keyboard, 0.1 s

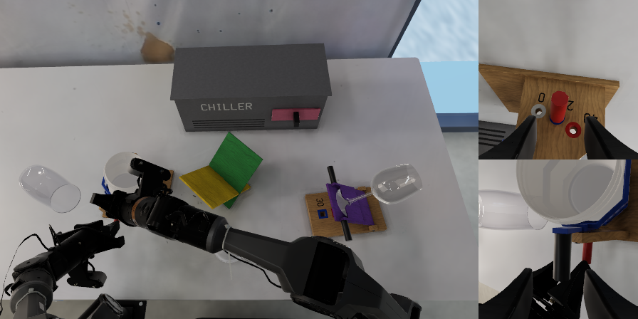R -279 664 221, -65 69 31, 71 70 -6, 39. L -354 772 205, 17 76 62, -99 13 11, 37. Camera 852, -4 90 44, 100 4 0

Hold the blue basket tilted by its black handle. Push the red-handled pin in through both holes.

R> a6 f6 w2 x1 L> d1 f5 w4
